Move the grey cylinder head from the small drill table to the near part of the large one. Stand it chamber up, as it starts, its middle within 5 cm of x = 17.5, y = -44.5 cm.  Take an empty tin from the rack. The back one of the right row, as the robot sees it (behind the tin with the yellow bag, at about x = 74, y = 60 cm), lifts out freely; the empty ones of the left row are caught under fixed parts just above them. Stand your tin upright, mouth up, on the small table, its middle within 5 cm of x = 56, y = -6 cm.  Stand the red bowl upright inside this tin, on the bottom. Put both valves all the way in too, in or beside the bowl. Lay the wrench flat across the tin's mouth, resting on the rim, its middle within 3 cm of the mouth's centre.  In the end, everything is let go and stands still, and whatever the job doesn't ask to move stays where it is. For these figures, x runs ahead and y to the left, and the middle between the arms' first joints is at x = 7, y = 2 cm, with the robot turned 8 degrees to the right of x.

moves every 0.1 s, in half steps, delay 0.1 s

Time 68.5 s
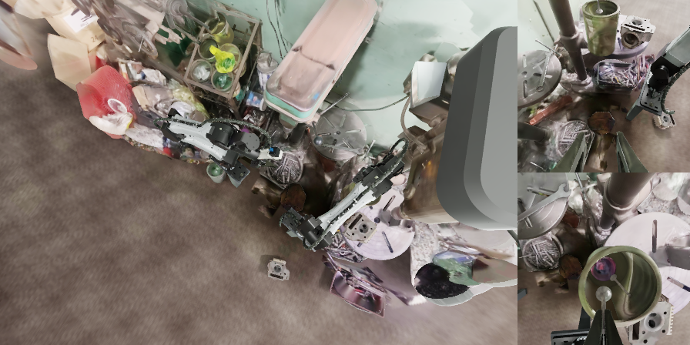C575 R607741302528595515574489433004 L520740322581554477473500404030

R547562482485520497498
R541548490493518495498
R529540497500518497498
R523540500506520501498
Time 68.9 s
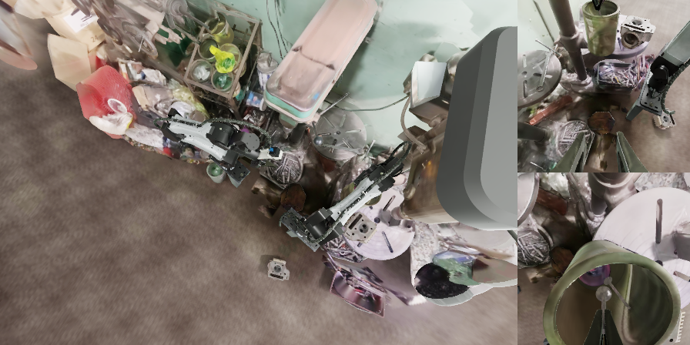C575 R612754300523597504569487429004 L520740322581554477473500404030

R517542505510520502497
R513542510512520506498
R510540512516518507498
R510540515516518507498
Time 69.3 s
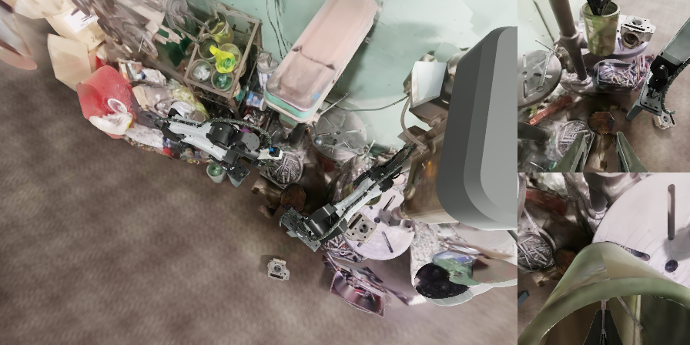C575 R613763301519598505563492423004 L520740322581554477473500404030

R509528511514516504498
R508516509511512501498
R509502505509508498497
R508496501505506496497
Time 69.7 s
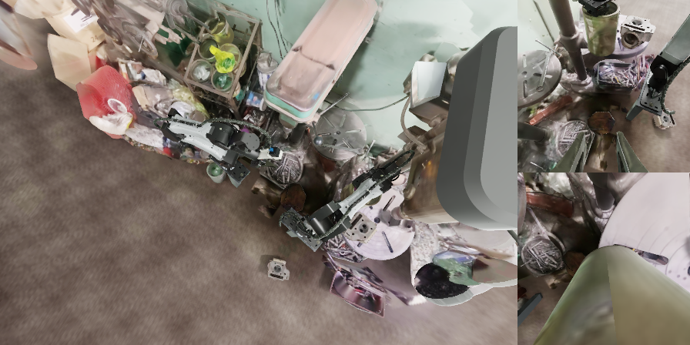C575 R613768303514599509558499419004 L520740322581554477473500404030

R509494498
R506494495
R506494495
R505494493
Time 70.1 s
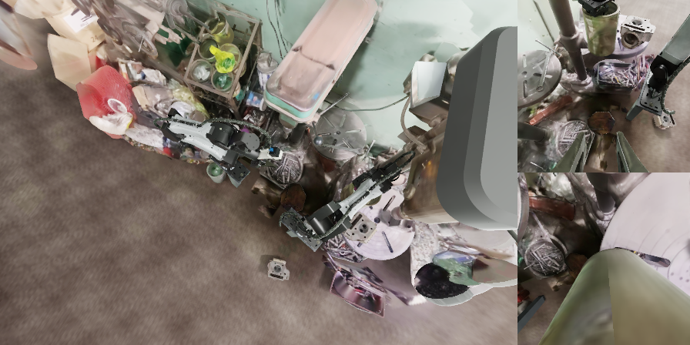C575 R613769303515598511557500418004 L520740322581554477473500404030

R505494493
R505494493
R505494493
R505494493
R505494493
R505494493
R503494495
R503494497
R502494499
R502494499
R502496499
R502496499
R502494499
R502496499
R502496499
R502494499
R502494499
R502494499502500499518
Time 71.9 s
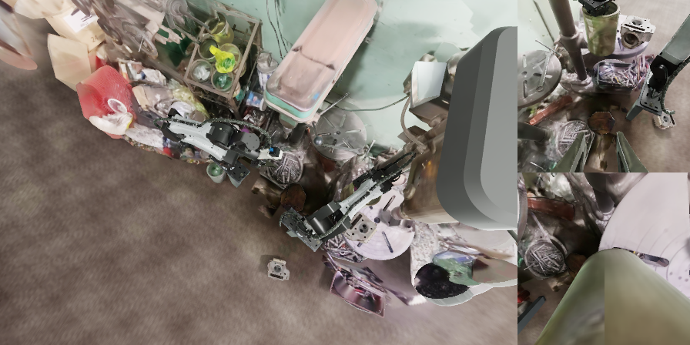C575 R614769303515598511556500417004 L520740322581554477473500404030

R502496499502500499517
R500496500502500499513
R500496500
R500494500
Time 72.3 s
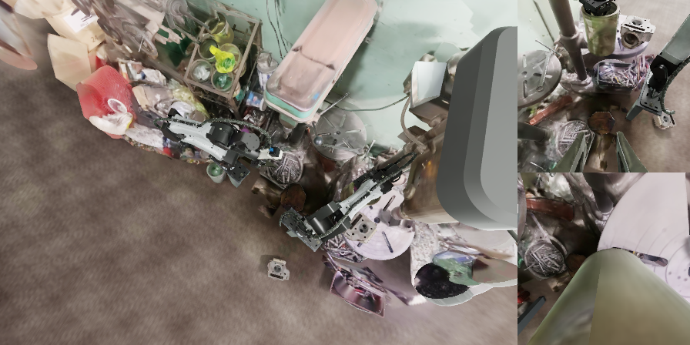C575 R614769303515598510556500417020 L520740322581554477473500404030

R500496500
R500482497496494495500
R501466494492490491500
R503430485485482481500
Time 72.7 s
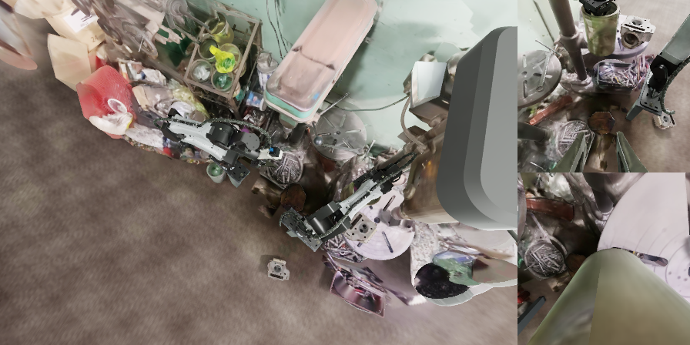C575 R614768302515598510556500417020 L520740322581554477473500404030

R507396477480474472500
R492366481493468459500
R479354484509468454500
R455396537521486472500
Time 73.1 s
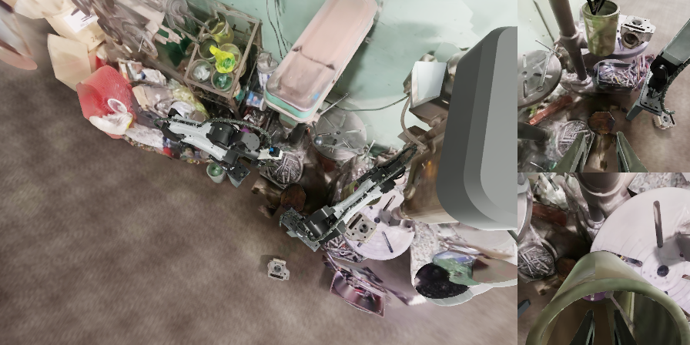C575 R615755301528596510563490423020 L520740322581554477473500404030

R445438591531506493500
R443496642529524517500
R450532657528542534500
R476558654522560524500
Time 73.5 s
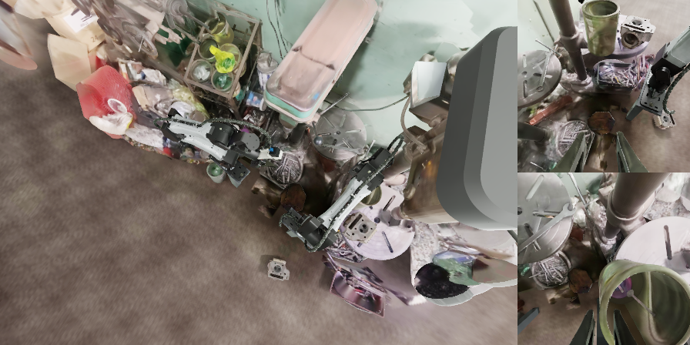C575 R606746315531593522564496424020 L520740322581554477473500404030

R497572649518570509500
R525594629508576488500
R549606615500580472500
R553606604502580468500
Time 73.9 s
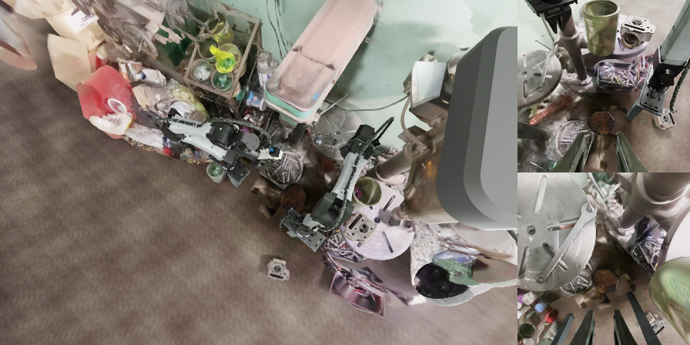C575 R602763336527595513541501409020 L520740322581554477473500404030

R545600600508578468500
R530578591514570473500
R520564582519562479500
R512546565519550482500
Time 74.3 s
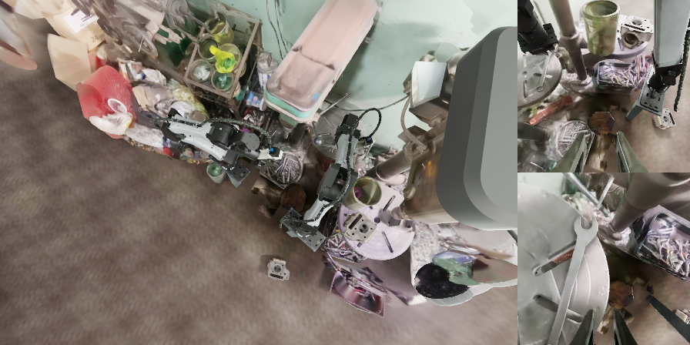C575 R605783351538592499509495400020 L520740322581554477473500404030

R508538551516542485500
R505524535511530488500
R506514526507522489500
R507504515502512490500
